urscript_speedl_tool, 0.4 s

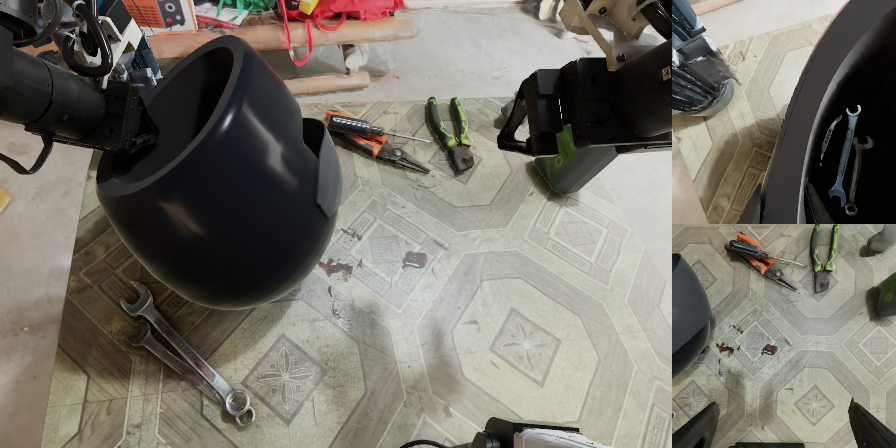R 232 251 263, -9 89 44, 98 1 17, 92. L -198 354 331, 25 82 52, 96 -13 -24, 26. Camera 552, 8 85 52, 100 -10 0

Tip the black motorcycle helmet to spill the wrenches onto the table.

speedl(in_tool([0.000, 0.000, 0.000, 0.00, 0.00, 0.00]), a=5) # right
rq_move(0) # right
speedl(in_tool([0.060, -0.038, -0.046, 0.18, 0.19, 0.09]), a=5) # left
rq_move(255) # left
